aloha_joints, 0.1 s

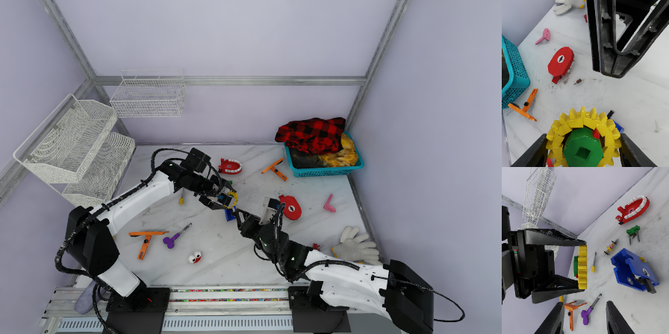R joints 60 57 23 22 24 62, 226 -46 209, 80 57 -22, 16 -55 -82, 39. L joints -32 97 83 -49 37 89, 285 2 202, -2 -70 -71, -76 47 -45, 64. Camera -105 -70 883, 62 -1 -79, -1 -100 1
[-0.566, 1.691, 1.444, -0.851, 0.643, 1.554, 0.69, 1.055, 0.999, 0.394, 0.385, 0.417, 1.089, 0.42]

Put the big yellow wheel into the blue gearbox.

[-0.566, 1.694, 1.445, -0.853, 0.639, 1.553, 0.25, 1.062, 0.997, 0.397, 0.384, 0.434, 1.095, 0.42]
